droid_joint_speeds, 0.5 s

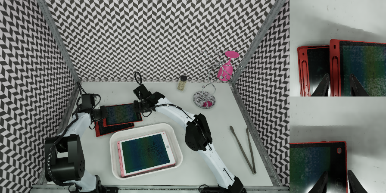R joints 44 145 135 -47 1 34, 447 121 72, 39 36 -85, 22 -93 -30, 33. L joints 7 90 57 -23 11 -15, 393 314 96, 56 -15 -82, 22 -92 31, 31. Camera -120 75 882, 63 0 -77, 1 -100 0

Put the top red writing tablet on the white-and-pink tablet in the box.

[-0.15, -0.35, -0.34, -0.12, -0.10, -0.09, 0.65, -0.32, -0.04, 0.26, -0.31, -0.11, -0.22, 0.67]
